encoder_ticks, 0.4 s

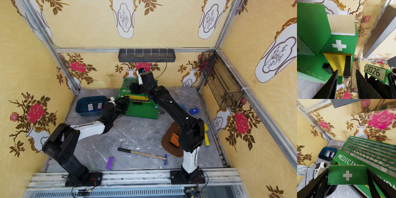R joints 32 107 108 -31 -4 18, 463 -1 314, 70 51 -50, 42 -86 -30, 82. L joints -29 97 48 45 0 -91, 436 63 217, 87 -49 -9, 9 -2 100, 40. Camera -130 -64 895, 64 -2 -77, -2 -100 1
2410,3269,3273,1698,2001,2255,82,1718,3152,2591,2555,2051,1009,40

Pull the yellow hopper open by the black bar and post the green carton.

2411,3272,3272,1698,2003,2255,78,1718,3152,2591,2555,2051,1009,35
